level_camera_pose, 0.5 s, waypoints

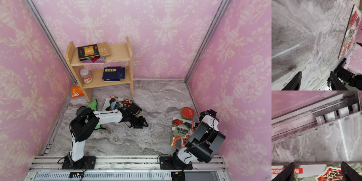R 441 847 284, 19 98 -6, -31 0 -95, 78. L 60 840 350, 68 72 -13, 72 -69 -9, 52. Camera 885, 0 77 64, 100 0 0
R610712321519598494469500405078 L515710338568572487572431491052

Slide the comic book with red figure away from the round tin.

R609720321518598493472499404078 L515710337568572487572431491053
